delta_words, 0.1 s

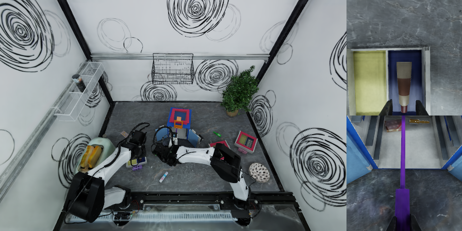R 9 824 425, 10 67 74, 99 1 -15, 16. L -209 825 380, -9 94 32, 97 1 26, 25. Camera 888, 0 77 64, 100 -1 0

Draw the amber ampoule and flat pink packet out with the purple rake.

R left 1 down 1 away 1 tipaway 0 close 16 L right 0 close 1
